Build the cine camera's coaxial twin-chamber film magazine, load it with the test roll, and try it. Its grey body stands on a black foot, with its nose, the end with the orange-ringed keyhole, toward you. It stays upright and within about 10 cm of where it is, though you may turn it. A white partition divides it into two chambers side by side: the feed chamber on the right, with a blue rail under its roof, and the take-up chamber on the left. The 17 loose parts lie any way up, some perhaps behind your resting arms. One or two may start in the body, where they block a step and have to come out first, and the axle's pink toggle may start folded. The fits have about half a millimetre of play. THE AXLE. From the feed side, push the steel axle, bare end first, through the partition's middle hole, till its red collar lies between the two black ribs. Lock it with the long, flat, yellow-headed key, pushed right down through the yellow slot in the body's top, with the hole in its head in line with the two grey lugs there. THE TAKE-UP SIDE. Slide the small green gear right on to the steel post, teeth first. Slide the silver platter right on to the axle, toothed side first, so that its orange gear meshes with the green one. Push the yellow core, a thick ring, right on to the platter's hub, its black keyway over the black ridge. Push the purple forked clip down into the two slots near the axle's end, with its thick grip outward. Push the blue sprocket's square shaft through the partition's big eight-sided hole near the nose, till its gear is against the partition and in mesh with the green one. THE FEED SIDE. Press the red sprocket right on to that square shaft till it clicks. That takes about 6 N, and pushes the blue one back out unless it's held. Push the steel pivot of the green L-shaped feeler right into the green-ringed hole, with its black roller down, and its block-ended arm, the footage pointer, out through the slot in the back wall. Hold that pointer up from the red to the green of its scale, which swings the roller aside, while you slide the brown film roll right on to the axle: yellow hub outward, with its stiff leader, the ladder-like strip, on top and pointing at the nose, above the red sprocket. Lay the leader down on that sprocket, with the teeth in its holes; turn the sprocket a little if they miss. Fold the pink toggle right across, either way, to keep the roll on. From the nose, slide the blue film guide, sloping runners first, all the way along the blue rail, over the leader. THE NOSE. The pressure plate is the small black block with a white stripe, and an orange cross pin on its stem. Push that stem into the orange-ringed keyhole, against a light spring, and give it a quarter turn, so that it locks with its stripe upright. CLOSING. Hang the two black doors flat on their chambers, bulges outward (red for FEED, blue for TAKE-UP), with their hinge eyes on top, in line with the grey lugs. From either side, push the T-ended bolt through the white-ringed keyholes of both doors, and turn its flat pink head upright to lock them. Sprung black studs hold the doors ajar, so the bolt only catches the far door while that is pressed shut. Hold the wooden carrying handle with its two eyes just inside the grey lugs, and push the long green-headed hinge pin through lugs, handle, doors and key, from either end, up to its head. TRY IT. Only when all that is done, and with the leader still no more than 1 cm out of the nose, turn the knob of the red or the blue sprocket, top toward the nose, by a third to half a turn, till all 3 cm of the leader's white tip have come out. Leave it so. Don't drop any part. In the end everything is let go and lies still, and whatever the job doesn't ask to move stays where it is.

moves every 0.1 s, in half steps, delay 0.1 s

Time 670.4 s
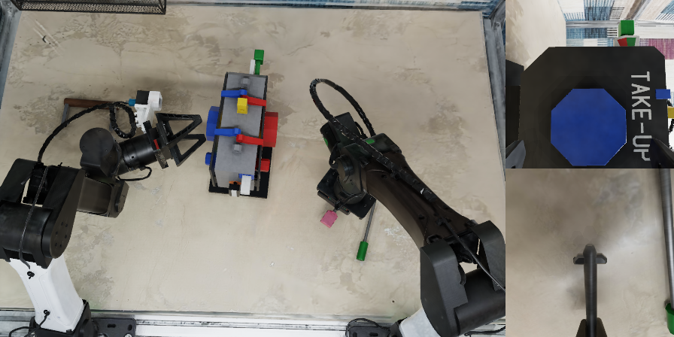C572 R543742304498600494580498441006 L475720335593500537500400500090

R499490504
hold
hold
hold
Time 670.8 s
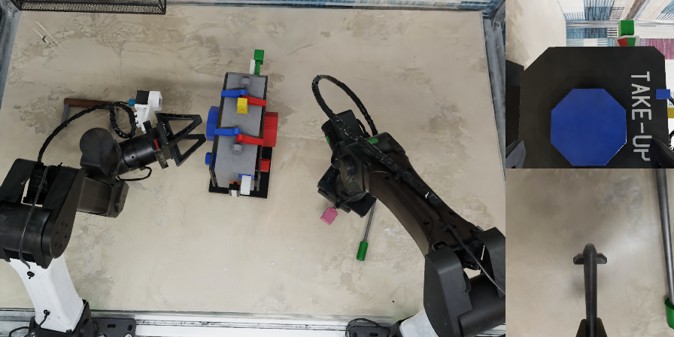C572 R543740304498600496580500441006 L475720335593500537500400500090

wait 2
R486504490494502507494 L481480503
R472508480486504515494 L459458506
R460508471480504521494 L440438509501500498500
R454510465475506522494 L434426501
R453510460473506524494 L438430494497506497500
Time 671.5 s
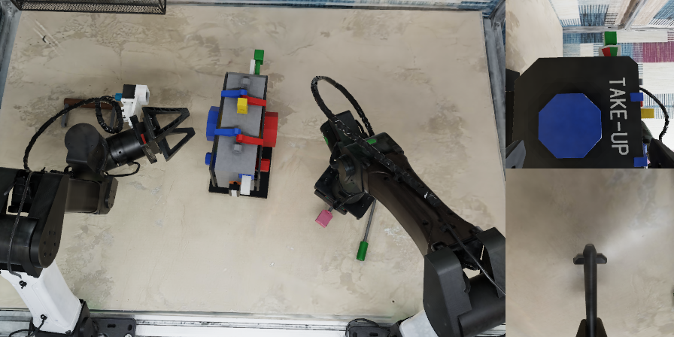C572 R539740302490599491579503439006 L466712337592498539499400497090

R451512460471508523494 L443436487494508498500
R451508458469508525494 L453432483496508501500
R451506458469510525494 L463426478498506501500
R453502458469510525494 L473426476498506501500
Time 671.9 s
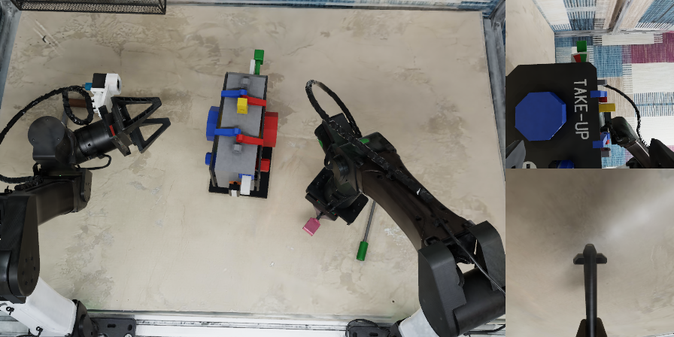C572 R532740297479596481577504437006 L458701336592497539499400496090

R453498458469510525494 L502428478501504504500
R452496456467510524494 L526434480502500507500
R455496459467510522494 L540442484506498508500
R455494459467510522494 L556450484508496510500
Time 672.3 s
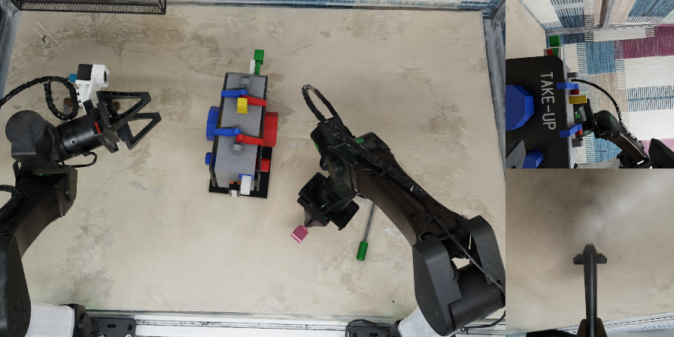C572 R526739292468590471574505433006 L460688332593497537501400491090

R456492461465510522494 L563462490509492513500
R456488461465512524494 L569466491510488515500
R456486461463512523494 L572470488514486518500
R458484462463512523494 L570474486515486521500
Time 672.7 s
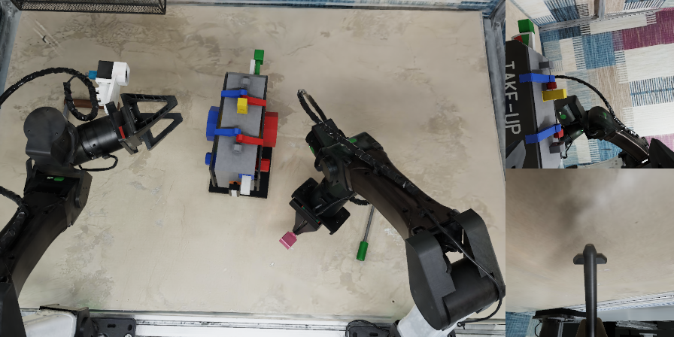C572 R520737288458582462570504429006 L472681327593500537506401484090

R458482462463512521494 L568478485517484521500
R458480464463512521494 L564484478519484524500
R459476466463514521494 L561486473520484526500
R461476467461514521494 L558486468521484528500
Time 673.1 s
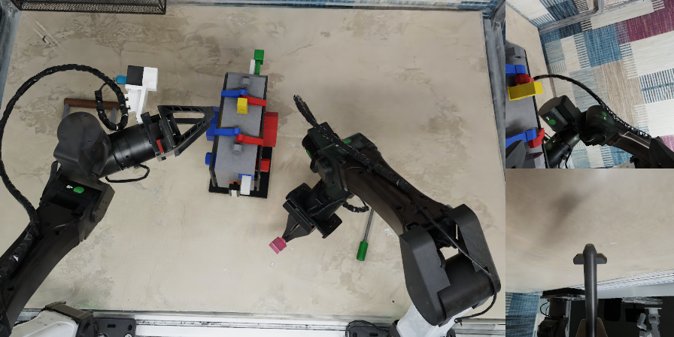C572 R514735285449573455567501426006 L485678321592506539516404476090

R472482474469510516494 L554486463525486531500
R480490480475508510494 L551490458526486534500
R489494487481504507494 L542494459525486531500
R492498490484504504494 L535496454526486534500
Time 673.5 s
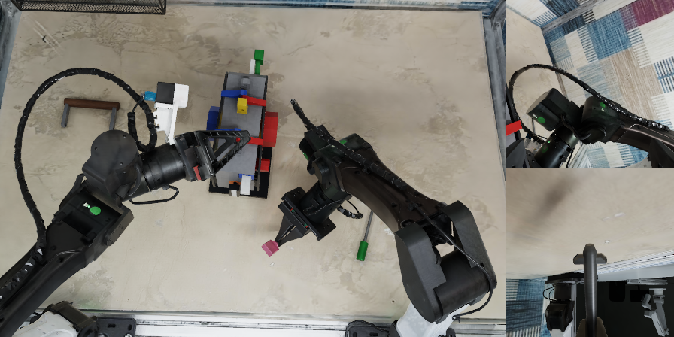C572 R511732283443566451565499424006 L497676311591513540528411465090

R495500488486502505494 L529496448529488537500
R497500489487502503494 L518494457527488532500
R496500491489502501494 L512494454529490532500
R498500493493502502494 L508500448531490537500
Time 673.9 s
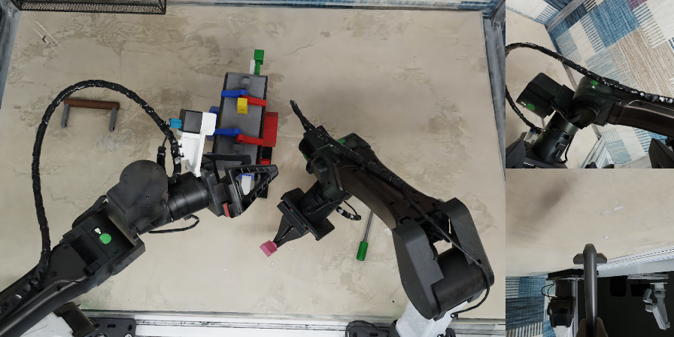C572 R511733282442563449564496423006 L503676301588520543541421455090

R499498496 L502502461525492531500
L497500456529494532500
L492500454532492534500
R502502499 L489502439539496539500
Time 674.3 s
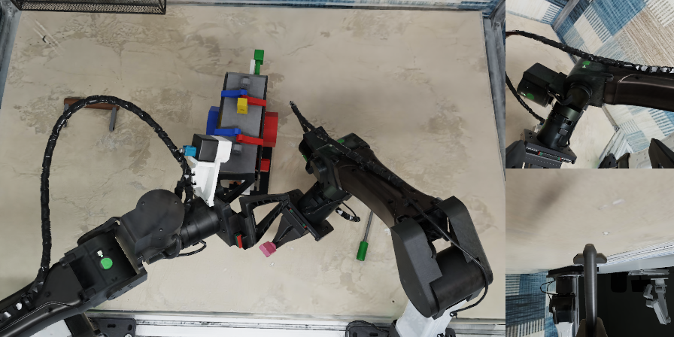C572 R510732282441562448563496423006 L505677292584528546552434445090

R502502499 L485498432541498540500
R502502499 L475504446545496541460
R502502499 L470514450545494539460
R502502499 L466524456545496539468
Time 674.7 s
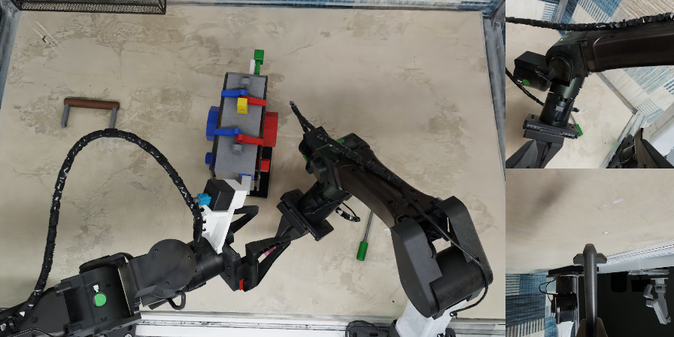C572 R510732282441562448563496423006 L506677277582532547557456431051

R502502499 L463532459547496542489
R502502499 L465560468545494541494
L468580471541494540500
L473578485535494532500
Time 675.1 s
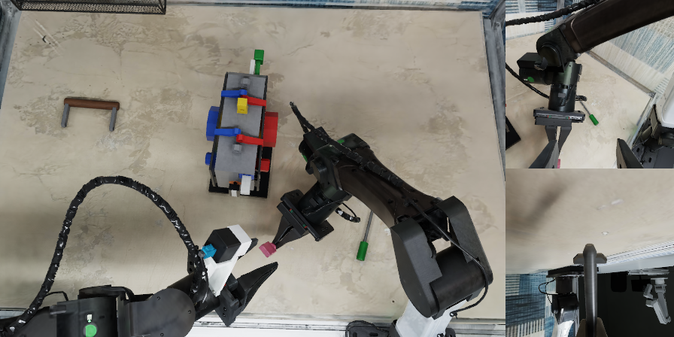C572 R511732282441562448563495423006 L503684268578535552560481422041

L479572501524492519500
L487564511515492506500
L491572512508494500500
L491576510507496498500
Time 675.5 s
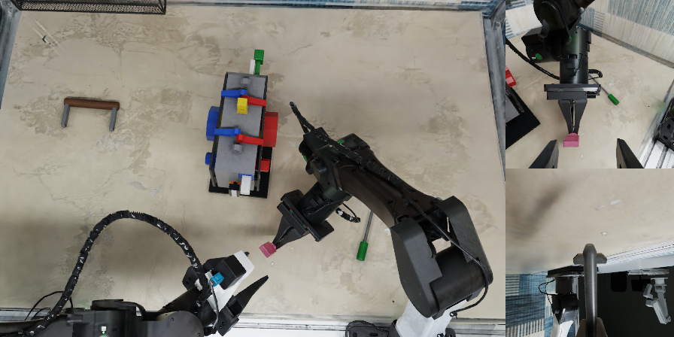C572 R511732281441562448563495423006 L500698267574539555562494422041

L491572510505496495500
L491564510504496493500
L493544511504496493500
L500532516504496493500
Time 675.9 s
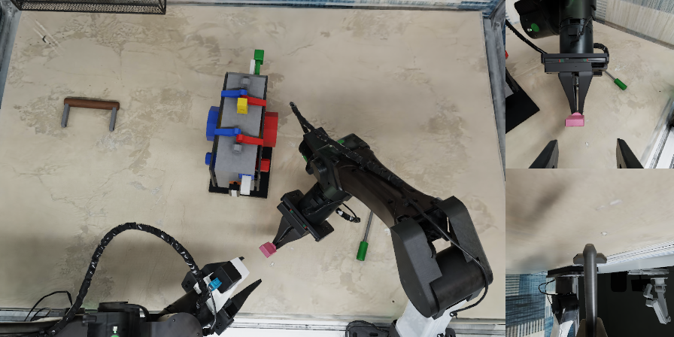C572 R511732281441562448563495423006 L498711267573539556562495422041

L505524520504496493500
L507526520502496494500
L507524514
L506518510
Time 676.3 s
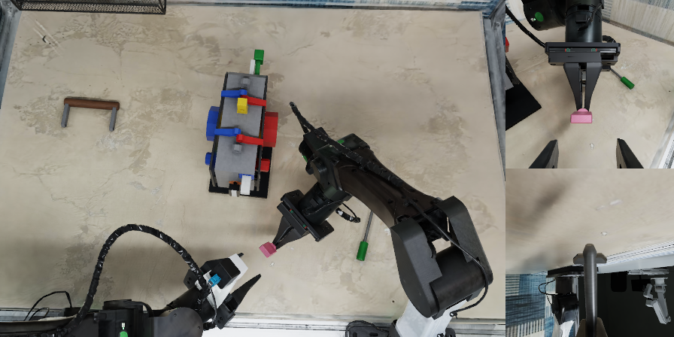C572 R511732281441562448563495423006 L498716270573537558564494423041

L504516507
L502518507
L502520509
L502522509
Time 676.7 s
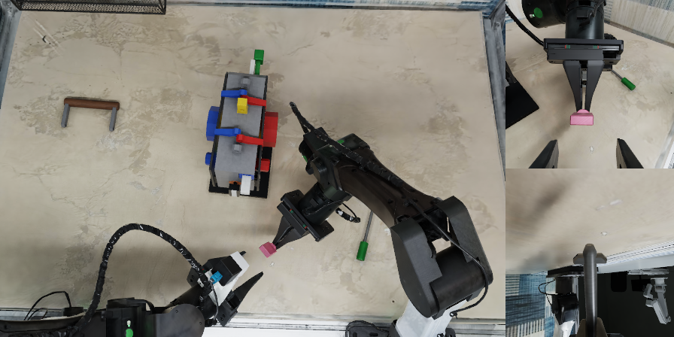C572 R511732281441562448563495423006 L499718271573536558564493423041

L500516506
L499510504
L498506501
L495508503
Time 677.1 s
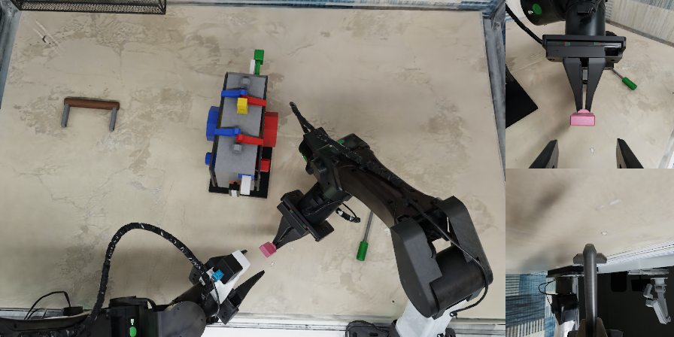C572 R511732281441562448563495423006 L500719271574535558563493423041

L495510503
L495512503
L496510501
L498506501
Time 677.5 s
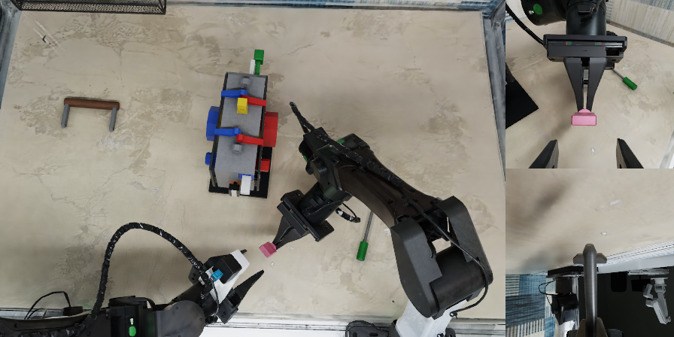C572 R511732281441562448563495423006 L499720271574535558563493423041

hold
hold
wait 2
L513506512499500504500
L523510523498500508500
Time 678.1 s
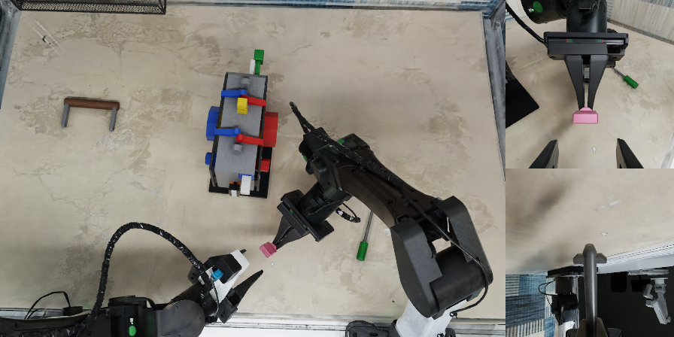C572 R511732281441562448564495423006 L499720272573536557563494423041

L530508527498500508500
L536492522
L536486514
L530488512502504494500
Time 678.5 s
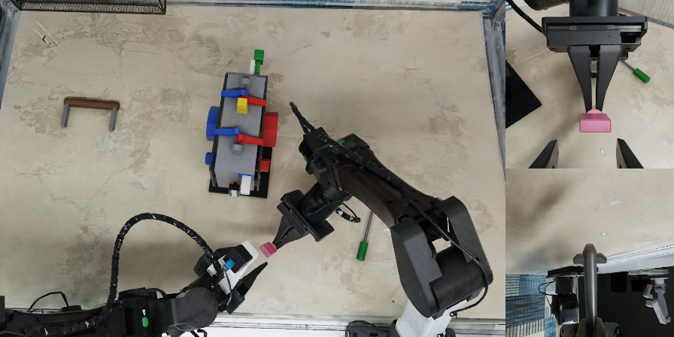C572 R511732281441562448564495423006 L502725276570542558564497424041

L530484512502502494500
L527480509502502492500
L528478510503502490500
L526480511502502492500
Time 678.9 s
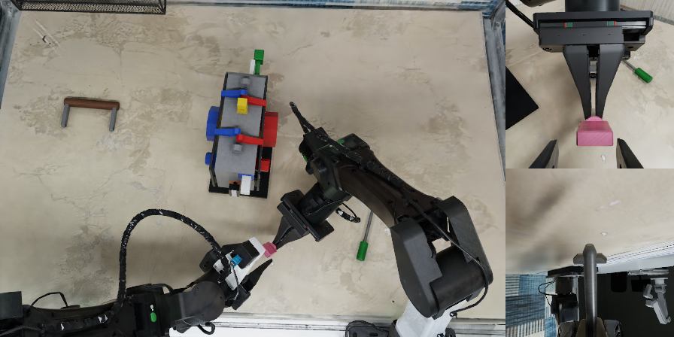C572 R511732281441562448564495423006 L504726277571542557564497423041

L526482511502500492500
L523478508502500492500
L519478505502500492500
L515478504502500492500
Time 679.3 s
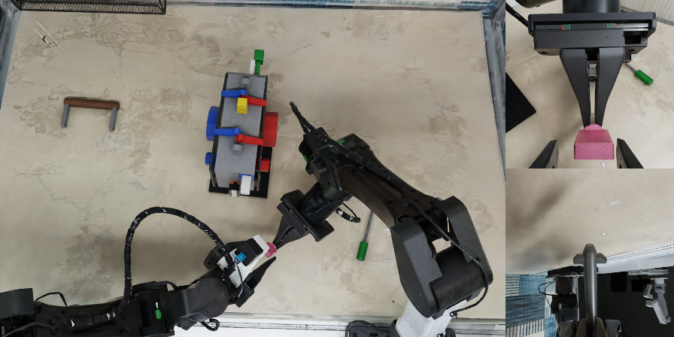C572 R511732281441562448564495423006 L505727278571542557564497423041

L515478504502500492500
L514480504502500494500
L514480504502500494500
L512484503
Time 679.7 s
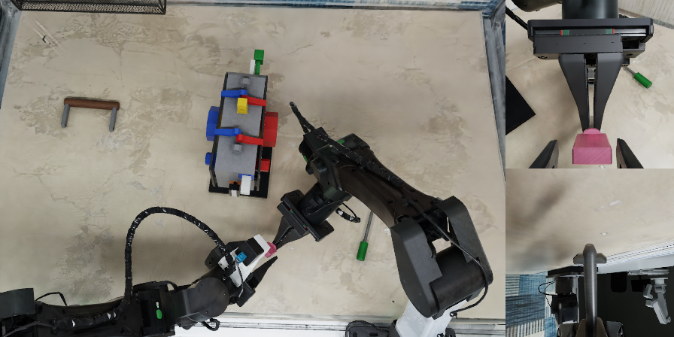C572 R511732281441562448564495423006 L506725278571540557564497423041

L506490502
hold
hold
L500500500500500500460
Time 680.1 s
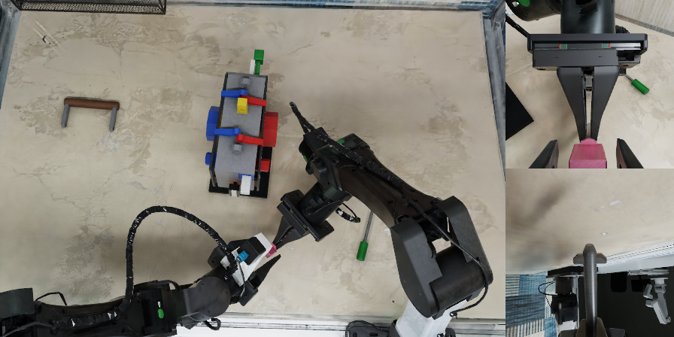C572 R511732281441562448564495423006 L507724279572539557564496423041

L500500500500500500460
L500500500500500500477
L500500500500500500477
L500500500500500500477
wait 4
R501500498500500500519
R501500498500500500519
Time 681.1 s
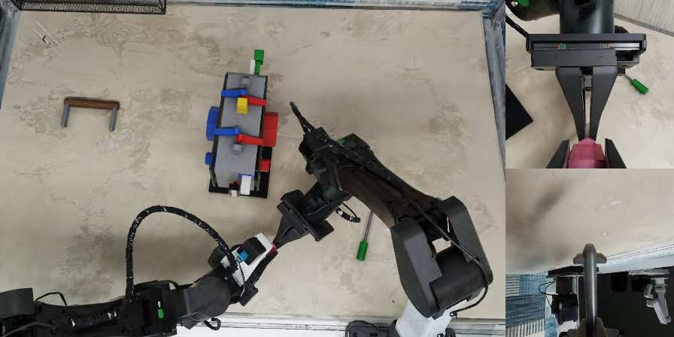C572 R511732282441562448563495423009 L507724278572539557563496423024

R500500500500500500515
hold
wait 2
R510492509
R520484518
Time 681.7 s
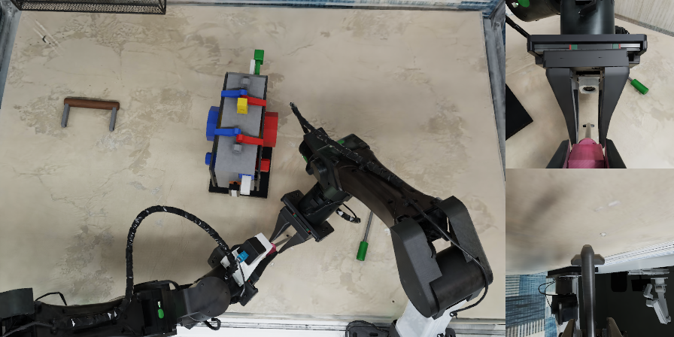C572 R511732281441562448563495423024 L507724278572539557563496423024

R527474524
R527470530
R528472526
R528474520
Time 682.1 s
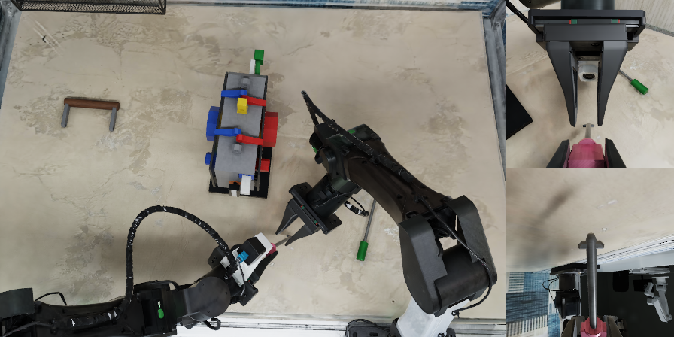C572 R515728286440562450562497422024 L507724278572539557563496423024

R520484511
R511494505
R506500500
R504502501
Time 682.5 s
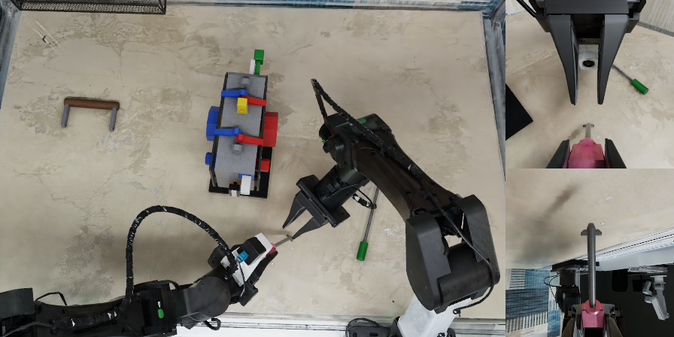C572 R517726287441562449563496422024 L507724278572539557563496423024

R501504504
R501504504
R501504504
hold
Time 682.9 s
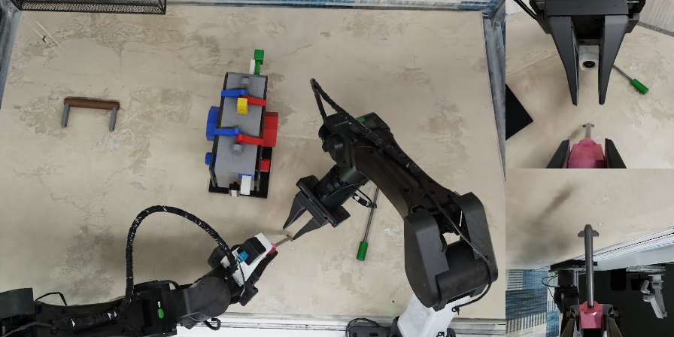C572 R517726287441562448564495423024 L507724278572539557563496423023

hold
hold
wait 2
R504490507511498499500 L514488479491498502490
R510480515520496501500 L528474456484498506490
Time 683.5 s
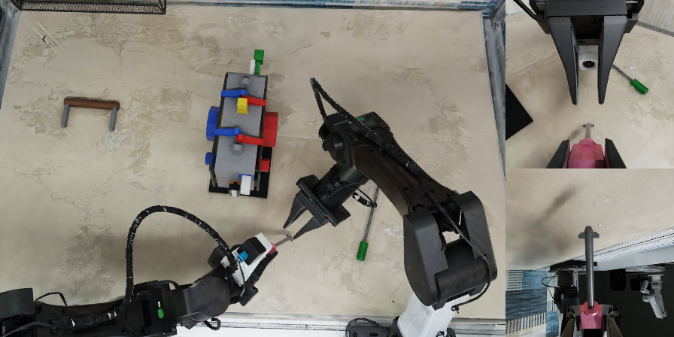C572 R517726287442562448564495423024 L508724279572540557564496423023

R515468523529494501500 L540462436478496506490
R512468518526494503500 L524472448480496505490
R512460516532492504500 L498478452478490511490
R515458514534490503500 L484480452479486515490
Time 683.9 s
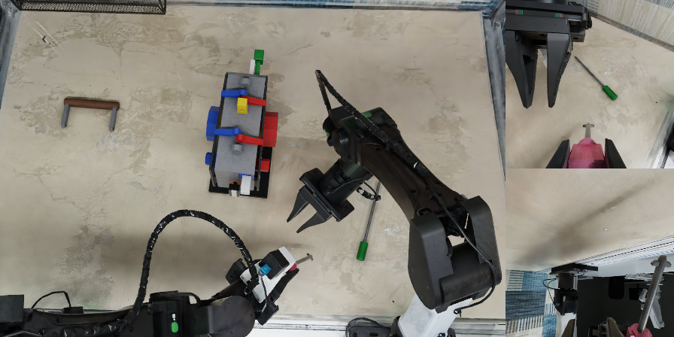C572 R519724290443567453566503425024 L516717269573545552562489422023

R518454519538490504500 L487460439479486515490
R514460516530492504500 L487466455485488508490
R516458517534492503500 L463466469484484514490
R519456515537490502500 L442468476480480520490
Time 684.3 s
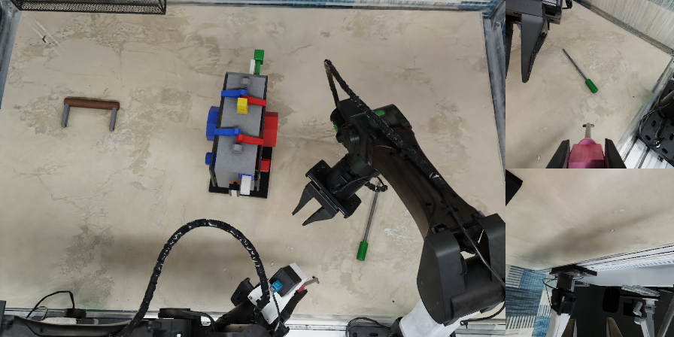C572 R522719293444572460568513428024 L517710260570552549564485424023

R520452518539490502500 L442458476481480518490
R521444520545490502500 L428454489478478519490
R525442521548490500500 L406470512475474524490
R523450516542490499500 L406488520476476527490
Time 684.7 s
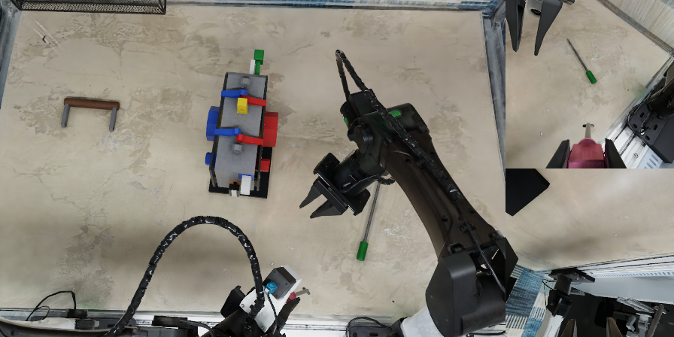C572 R525713295445578471571525435024 L512700257563561548570481431023

R524446519544488497500 L399502529472476528490
R525444521547488496500 L396514534468476529490
R522452518543490495500 L410518526471480523490
R521444520545488493500 L411518524468480520490
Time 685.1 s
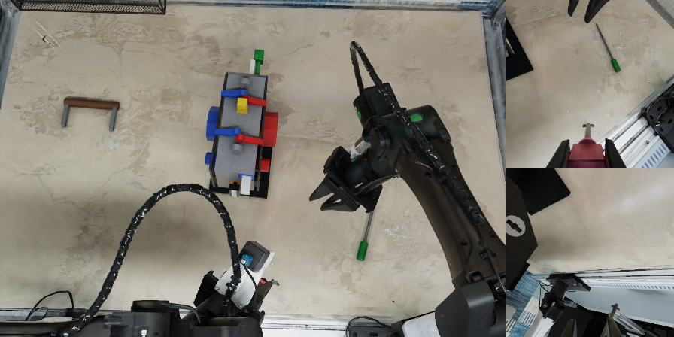C572 R529706297448584482575534443024 L500699264550573547581480444023

R519440522548486490500 L409520521462480519490
R515450521542488491500 L425516517467484514490
R517446523545486487500 L420516512464482511490
R520440526548486484500 L416518504460482510490
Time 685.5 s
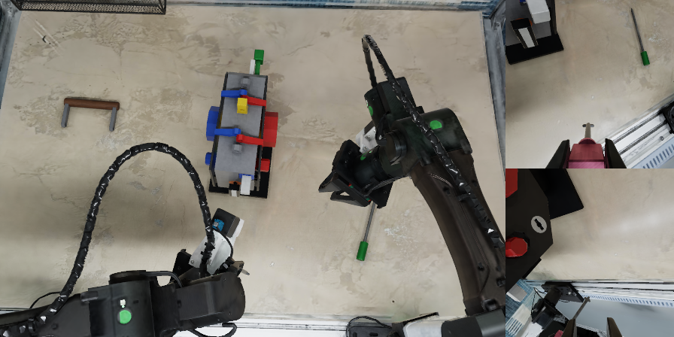C572 R532700299454588494580539453024 L490701270541582540587478456023

R514432539553484479500 L408518504454478508490
R508428546555484473500 L405518499451476505490
R489436555552484466540 L413518485448478501490
R476448566547486463540 L421518479447478496490
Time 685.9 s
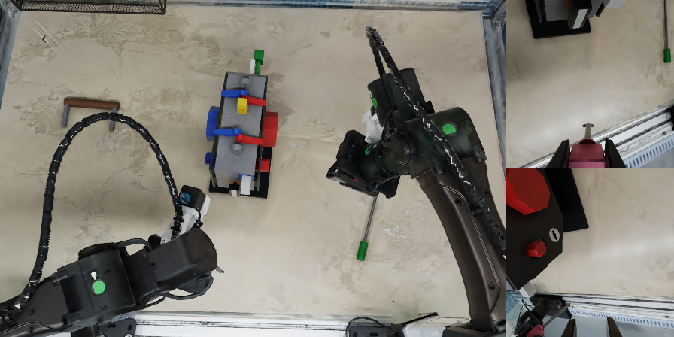C572 R533691305464593511587537469042 L477702275536589528592471475024

R458470574539488461540 L433518472452480493490
R448490579533494461531 L441518466455484492490
R450496570528498466522 L452520462460488494490
R444496562529502470507 L456520461460490494490
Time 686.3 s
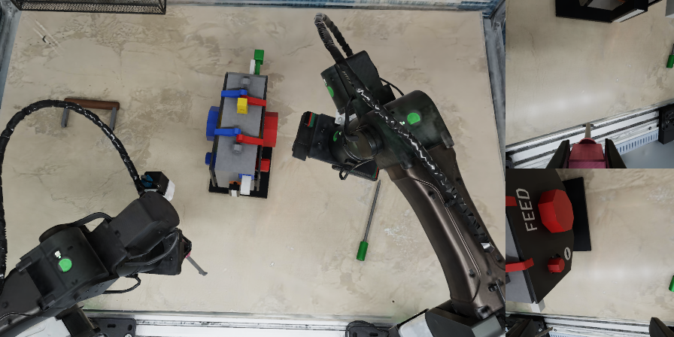C572 R524689314481596520596523483093 L469702276539590517592462494024

R439494556532504473500 L463518461463490492490
R429494556531504475500 L463516461463488490490
R449494544527506484500 L471514461471494492490
R445496541528506487500 L477512461471494492490
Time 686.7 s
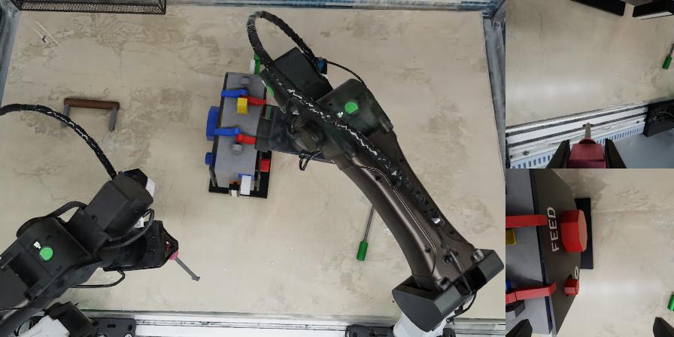C572 R513690319493596529599511488093 L464702276543590510589456508024

R438498537531506485500 L481510464470492490490
R417494540535502485500 L478510467466488489490
R429496533529502491500 L482512468472492490490
R449506530525506492500 L482508466469488485490
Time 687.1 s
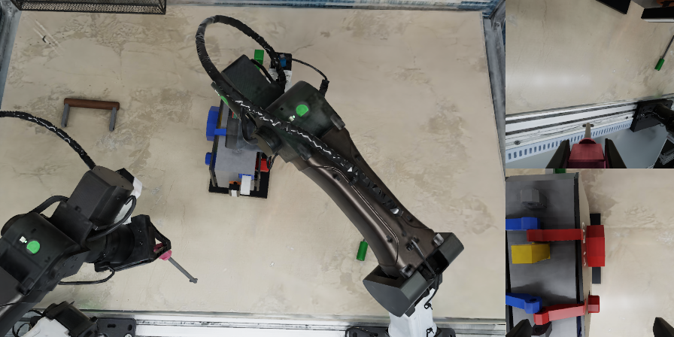C572 R503692322500593537600503492093 L461702276548587506586452519024

R463506531526508497500 L482504466464484480490
R453506537528506497500 L481496470461478475490
R441512536530504498500 L485490469460476471490
R446508531525502500500 L493488473459476468490
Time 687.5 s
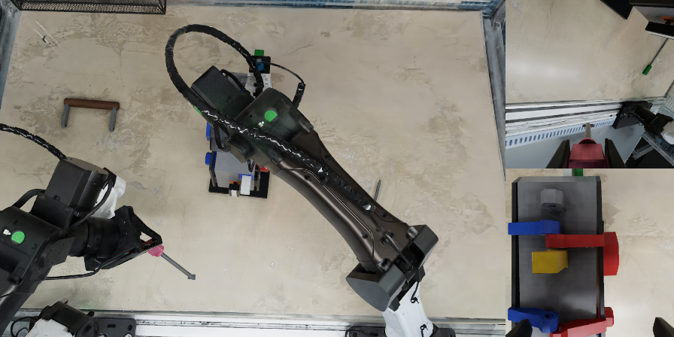C572 R499696324507590542600496491093 L458701278557582504576446536024

R462496527521504506500 L495488480457476466490
R479488523517506507500 L499486489458476464490
R484486521514506508500 L499484496458474462490
R485488519514506508500 L501480504458474462490
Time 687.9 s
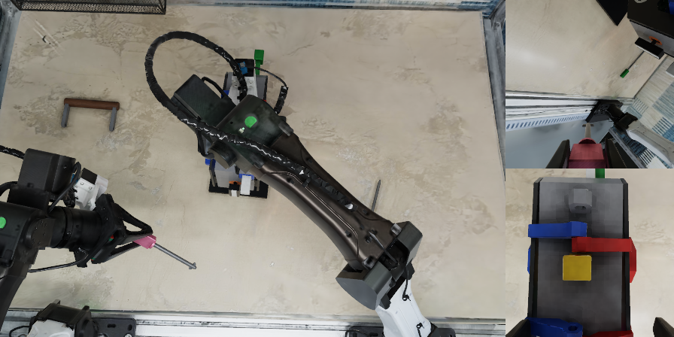C572 R496697325507589545600496492093 L455698282567574504560442555024

R485488519514506508500 L501478513459472460490
R485490517512504507500 L499480527456472461490
R489492510509502505500 L495480540456472463490
R493496504 L495488550457474468490
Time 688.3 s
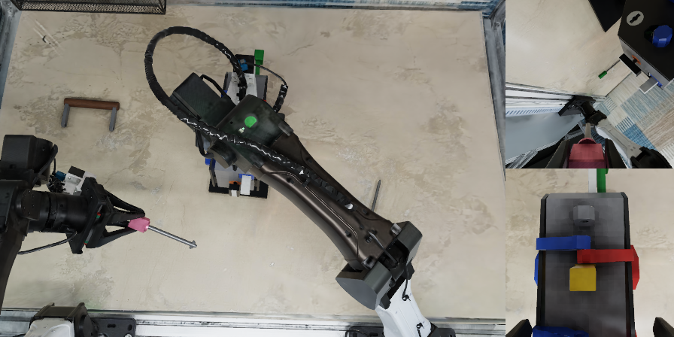C572 R495696328506587550599499489093 L452698290577564505542445572024

R496500499 L493498556454474469490
L498498537463480476490
R501500496 L500508537464484480490
R503496497 L502516540463486484490
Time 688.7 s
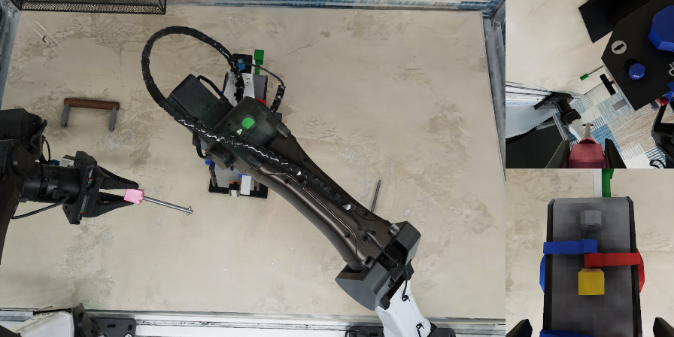C572 R494696328506586551599499489093 L449701300581559504529454584024

R503496497 L499528549459486485490
R503496497 L497540551456484486490
R503496497 L496544547456484486490
R501494498 L496546545456484486490
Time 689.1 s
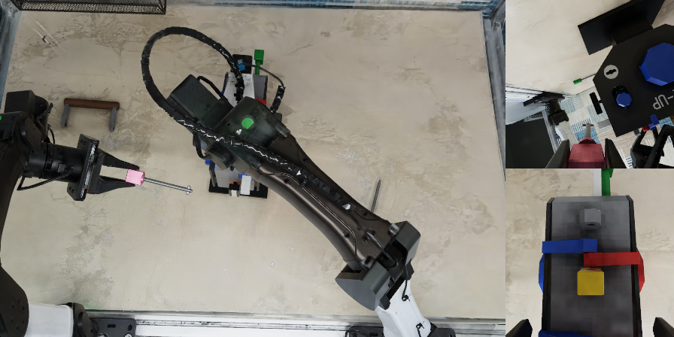C572 R494697328506586550599499489093 L447710311582557499524468592024

R501494498 L502526525466488487490
R501494498 L504530522466488487490
R501494498 L506532518464486486490
R501494498 L506540524460486487490
